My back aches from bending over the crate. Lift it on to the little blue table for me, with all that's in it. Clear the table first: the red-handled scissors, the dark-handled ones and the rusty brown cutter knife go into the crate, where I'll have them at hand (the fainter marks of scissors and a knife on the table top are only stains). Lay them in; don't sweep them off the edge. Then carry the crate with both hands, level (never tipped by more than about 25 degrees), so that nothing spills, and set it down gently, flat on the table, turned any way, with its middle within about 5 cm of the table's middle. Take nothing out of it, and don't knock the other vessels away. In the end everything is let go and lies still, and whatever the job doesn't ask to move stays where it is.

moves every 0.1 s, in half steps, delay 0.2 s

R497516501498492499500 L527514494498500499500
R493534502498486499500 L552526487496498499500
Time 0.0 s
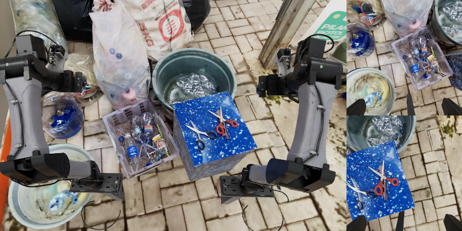C561 R580649359499589545600501499092 L404650366503588547600497499092

R493530502499486497500 L548522488
R492524506504482499500 L550512486501492498500
R489516507509478499500 L553510485505488497500
R486526506509476499500 L571520482501490498500
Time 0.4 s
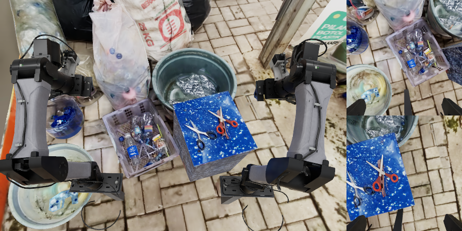C561 R580656359498592540600501503092 L411656365505591541600496496092

R487516507508480500500 L553514485503488497500
R487516508508478500494 L548514488503484497493
R487518508510476501494 L552518487503484497493
R486528506506474500500 L568524484501486496500
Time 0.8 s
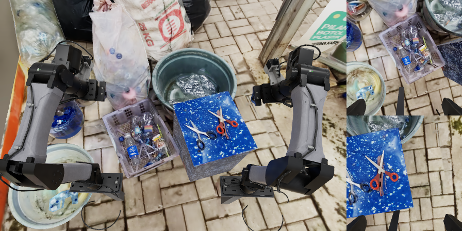C561 R579662360495592539599500513090 L423661362505592539600495497089

R488518505508478500500 L550514488503486497500
R487514508510478501500 L547516490503484497500
R485518508510476501500 L552520489501482496500
R484526505508474500500 L567528486499486496500
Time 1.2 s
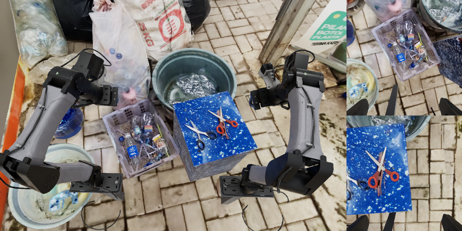C561 R578669360491593537597500522087 L433666359506593537600495498086

R486516506508480500500 L551522491499486497500
R486516506508478500500 L552528495499484497495
R485518508508476500500 L556532495498484499495
R483530507506474502500 L568538490496486499500
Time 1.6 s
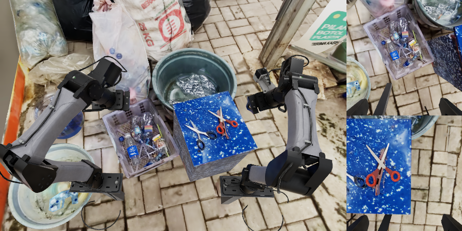C561 R577675361489593536595499531087 L444670357507593535600493500084

R484520505506478502500 L552530493498486499500
R483522507506478502494 L552530493499486497500
R482528509505476504494 L557530491499486497500
R481538509503474503500 L571536489496488499500
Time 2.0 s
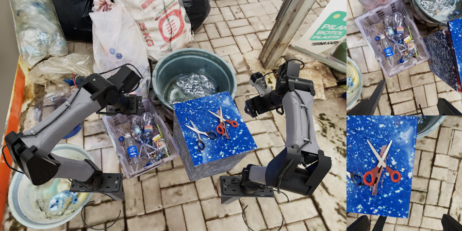C561 R577680361487593534592498540084 L454675354507594532600492502081

R482530509503478503500 L555532492496488499500
R482532511503476503500 L554530494496486499495
R482536511501476504500 L559526491499488497495
R479544508501472504500 L573532487497490497500
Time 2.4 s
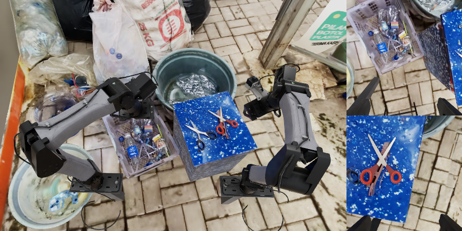C561 R576685361485593533588498547081 L464681352507595529600492503080

R481536509501476504500 L561522492499490497500
R479538508501476504495 L562518496500488494500
R476542511501476504495 L571514495500488492500
R472554508501474504500 L585518491500490492500
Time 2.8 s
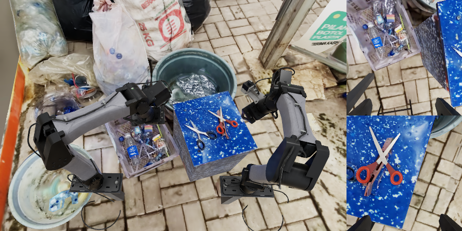C561 R575692362482594530583497556079 L474688349505597525600493506077

R475544507501476504500 L569514492500492494500
R476538509501476504500 L569516492498492493495
R476536511503474505500 L572516491496490492495
R472544508501472504500 L586522487496492492500
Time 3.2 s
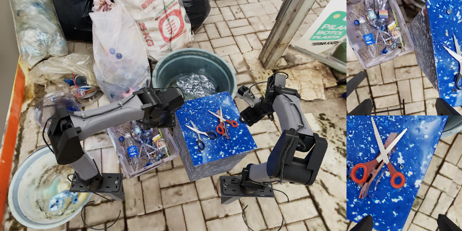C561 R574699362481594527578498562077 L483693347506597524599492508076

R474538504498476506500 L572518485495494494500
R475532505500476506495 L571520482494494494500
R475530507500474506495 L572520483494492494500
R472536502498472506500 L584526480492492493500
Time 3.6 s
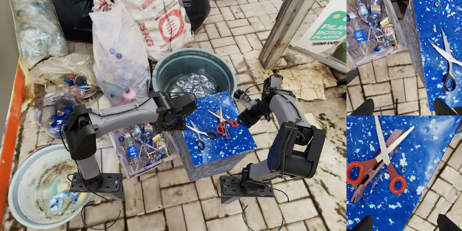C561 R573706363479595524571498570074 L495698346507597522599491510072

R473530500498476506500 L569524482493494496500
R473528500498476506500 L567526481493494496495
R475528500498474506500 L569528480493494496495
R473532500496472505500 L581534477493494496500
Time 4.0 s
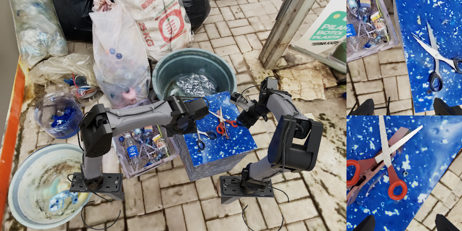C561 R572710364478595522565498576072 L505703344509598520599489512071

R474528496496476507500 L562532477492494498500
R474530496496478507500 L553544479490492505500
R474534496496478507500 L547552483487490508500
R472538495496478507500 L543558482485490514500
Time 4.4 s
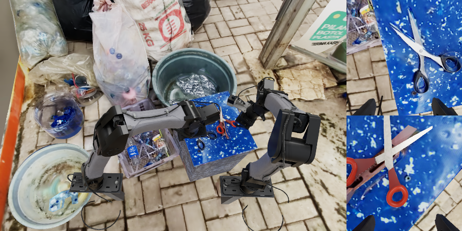C561 R571714365476595519557498582072 L516709342510598518598487513068

R473538494496484507500 L520566477486492519500
R475534494498488508500 L501558475488494519500
R476532497498492508500 L493546477488494517500
R476524497498494508500 L491530481491494514500
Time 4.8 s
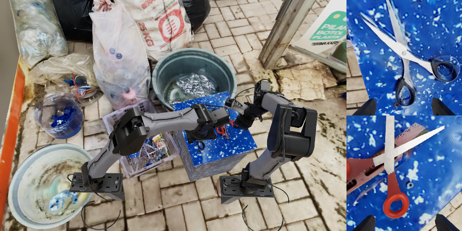C561 R570720366476596517551498586072 L524718342507599515598490517068

R478520497498494508500 L493526483493496510500
R478518495498496508500 L489526482495498509500
R480520492498496508500 L491526482495498509500
R478520489495496509500 L493530483495498509500
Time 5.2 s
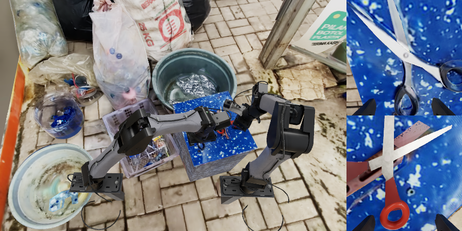C561 R569723367476595518550497586072 L525723342504599513598493519068

R480518492495496509500 L491536482495498509500
R478520489493496508500 L491540482495498509500
R478524489493496508500 L491538482495498509500
R479524487493496508500 L489534482495498509500
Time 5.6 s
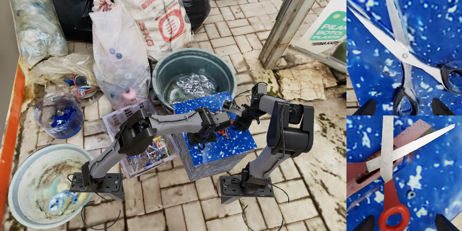C561 R569724366476595518550497587072 L525724342504599513598493519068

R479524487493496508500 L488530484495500509500
R481524486492496506500 L486526483495500509500
R481524486492496506500 L486524483495500509500
R481524486492496506500 L485524483494500511500
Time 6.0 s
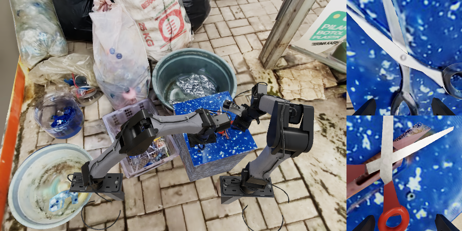C561 R569724367475595518550496587072 L526726342505599513598492519068

R481524486492496506500 L485522483494500511500
R481524486492496506500 L485522483494500511500
R481524486492496506500 L485522483494500511500
R481524486492496506500 L485522483494500511500
R481524486492496506500 L486518485495498509500
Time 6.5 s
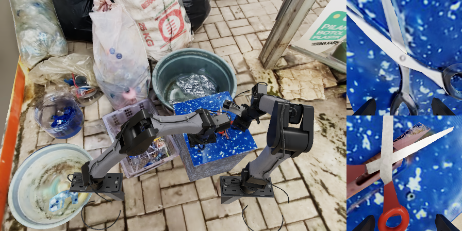C561 R569724367475595518550496587072 L526727341505599513598493519068

R481524486492496506500 L486518485495498509500
R481522486492496506493 L488512479495498509492
R481522486492496506493 L487508475495498509492
R482522484492496506492 L489506469495500509491
R483522482492496504495 L489506467495500509495
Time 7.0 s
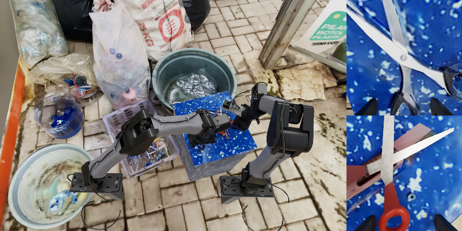C561 R568725367474595518550497587066 L526727341505599513598493519061

R485522483492496504493 L488510473495498509493
R485524483492498504495 L484514478495498509500
R486522483493498502460 L482514484495498509460
R488522484493498502460 L481514486495498509460
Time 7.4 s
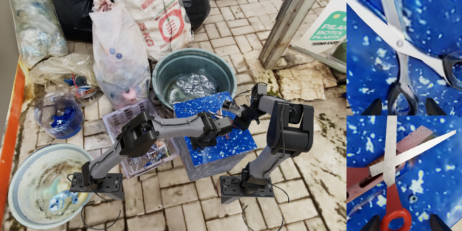C561 R568725366473594518550498587057 L527727338505599513598493518052

R492520487494498500462 L483512486495498509465
R500500500500500500500 L500500500500500500500
R500500500
L500500500500500500514
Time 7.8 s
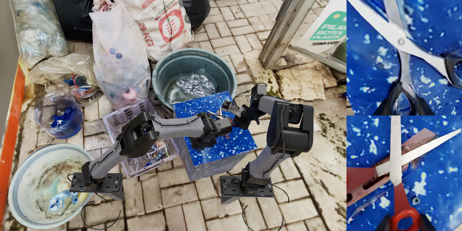C561 R567725366472594518549498587034 L526727338504599513598493519034

R498500499500500500514
R500500500500500500468 L500500500500500500465
R500500500500500500466 L490502497499500504460
R497500495497500501468 L490502497499500504466
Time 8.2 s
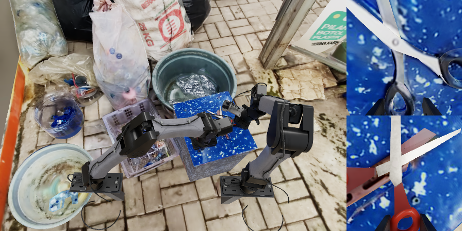C561 R567725367472594519549498587034 L528727338506599513598491518040

R496502492497500501468 L490502497499500504466
R496502492496500501468 L490502497499500504466
R494474492496502501490 L481476500
R492446491493506502490 L474448504501498503490
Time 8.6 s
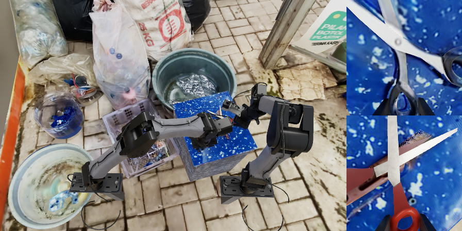C561 R567725367472594519549497587034 L528727338506599513598491518034

R491408495494510500490 L452410512503498499490
R484374497495514503490 L432372516506498495490
R467376492492514504490 L423366526506498494490
R452398479488516505490 L420380540509498492490
R443422467482516505490 L412414541509500499490
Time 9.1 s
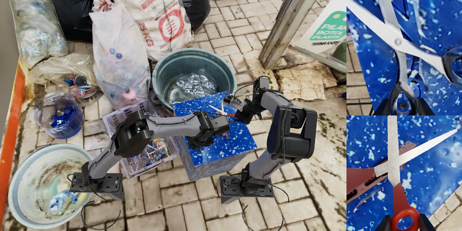C561 R567711370474594524553493585034 L521717338506599513598491519034

R458446468482514505490 L430450528505502504490
R448454473486516504490 L430466528507504504490
R433460479489518503490 L427468534508504500490
R412460481491518503490 L412466541511504499490
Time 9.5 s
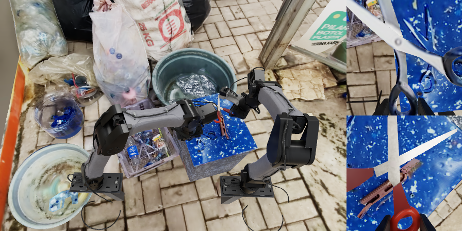C561 R560704368475595519557498582034 L510710342506599514597491521034

R433460487494516505490 L443458543513504493490
R438464491497520503490 L450458545515504492490
R433468492497522503490 L446464544515506492490
R416468493497520501490 L427472546514504496490
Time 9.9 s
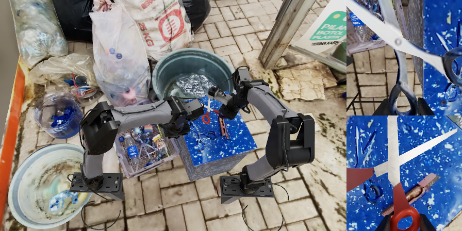C561 R548703366475595516559502580034 L497709345503599514598494521034

R431468499501516504490 L443468543514504494490
R436470505501520503490 L448468546514504494490
R432478504499520502490 L444470545514506494490
R415480505499520502490 L428476549516506497490
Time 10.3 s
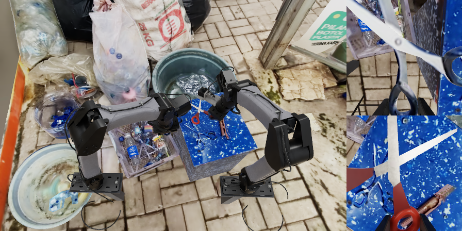C561 R537701364476596515563504578034 L486709349502599514598495522034

R429484507497516503490 L441474540514504496490
R432488510497520503490 L445478541516506495490
R427488513499522502490 L443484543516506495490
R409488509499520502490 L426492548516506497490
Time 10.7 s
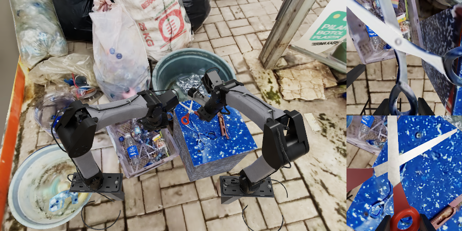C561 R526701362477596514565504576034 L476709352501599515597496522034

R424488508501516504490 L446486544516506497490
R427492511501518504490 L451490543518508497490
R426496510501520503490 L450498545518508497490
R408500511499520502490 L433506548518506497490
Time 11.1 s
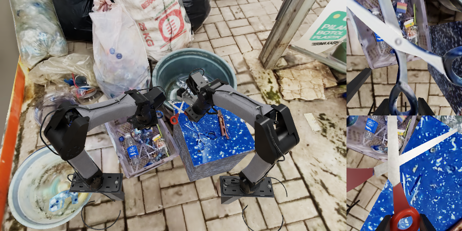C561 R515701362478597513569506572034 L465712356500599516597497522034

R424500508501516504490 L448498545518504497490
R430506509501520504490 L455502544516506497490
R429514511501522504490 L456508547516508497490
R410520512501522504490 L443518549514506496490
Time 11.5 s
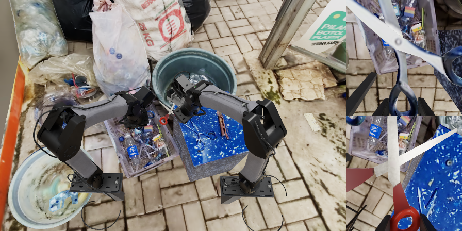C561 R503704361479597513573507568034 L455716359499599516597498523034

R426514508501516504490 L455510543512504495490
R432522508501516504490 L463514543512506495490
R436528511503514503490 L465524544512508495490
R423542511503514503490 L451542541508506496490
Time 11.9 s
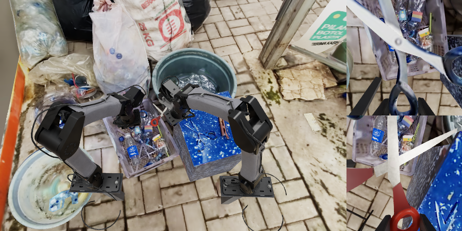C561 R493709360481597512577508563034 L445721362498598517597498523034

R434532509503510503490 L462536534506506495490
R441536509503508505490 L468540534506508495490
R443540514505508506490 L469542538508508494490
R435554513505506506490 L458554541508506496490
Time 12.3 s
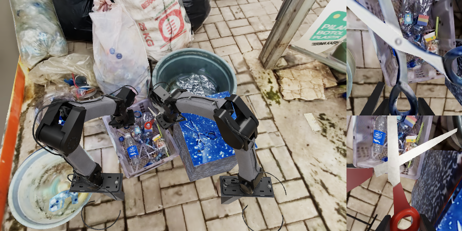C561 R485718360482598511579508560034 L437728365498599517597498524034

R445544510505506504490 L468542536508506496490
R449548509505504504490 L472542537508506496490
R452550512506506506490 L472546542509508497490
R447564515506504506490 L462560541508506496490
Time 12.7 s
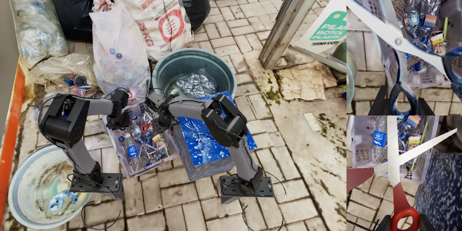C561 R480727360483598511580508560034 L430736367497599515597499524034

R457552512505504504490 L469548532507504498490
R459556510505504504490 L470546535509506497490
R460558513506504506490 L470550541511506497490
R458570514506504506490 L462564541509504497490
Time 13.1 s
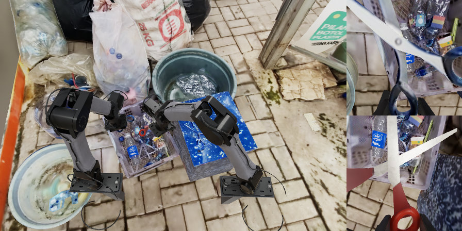C561 R476738359483598511580507559034 L424746369497599514597499524034

R465556510505504504490 L471550533507504498490
R466558508505504504490 L471546539509506499490
R463560511506502506490 L469546547511506497490
R460574513506502506490 L460560553511504497490
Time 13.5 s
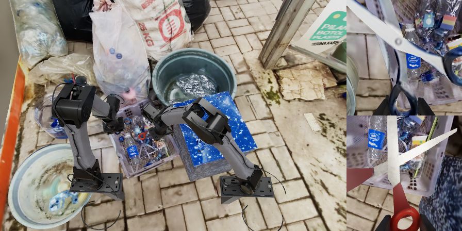C561 R474750359484598511581507559034 L418757370497599512597500525034

R468560509505502506490 L469542551511504497490
R470562507505504504490 L471540558513506498490
R466562508505504506490 L468544561515506498490
R462576509505502506490 L460560561513504498490
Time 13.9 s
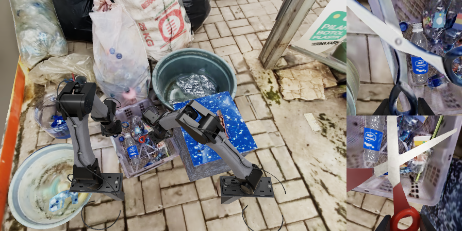C561 R473760360483598511580507559034 L413766370497599510597501525034

R471562506 L467548546511504499490
R474566502 L481522540511504499490
R469566505503502503490 L494498540513506498490
R464578508505502506490 L498492541513504498490
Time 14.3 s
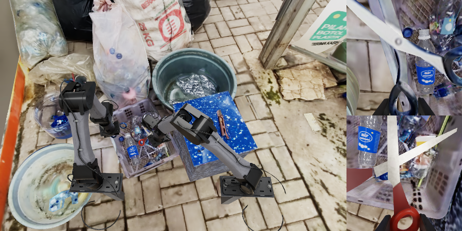C561 R471771360483598511580507559034 L408775373496599510597501526034

R474564502 L499492537511504497490
R482568498 L497494535509504499490
R477570501 L497494535509504499490
R471582506503504503490 L498494533509502499490
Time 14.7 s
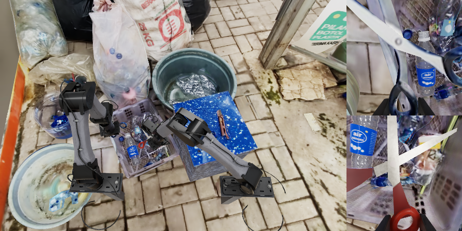C561 R469784360483598511580507559034 L408775374497599512597500525034

R477592499503504503490 L497494529509502499490
R485596495 L498494527507502498490
R489574496 L498494527507502498490
R487568500503502505490 L498494527507502498490
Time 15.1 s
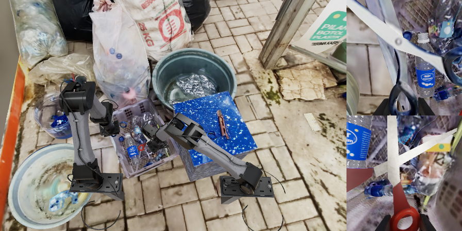C561 R467798360482598512580508559034 L408775375497599512597500524034

R484562503505502506490 L498494527507502498490
R480562504506502508490 L498494527507502498490
R485546500503502505490 L497496522507502498490
R490540497 L498498514
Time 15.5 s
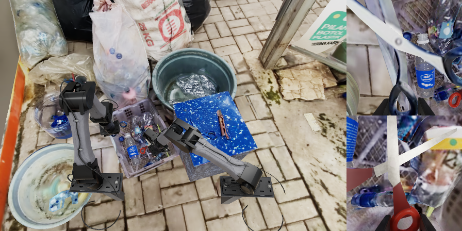C561 R467808361480597513580508559034 L408775376497599513597500524034

R488532498 L498500508
R485532500503502505490 L500498508
R493532496 L500498508
R496532492 L498500508
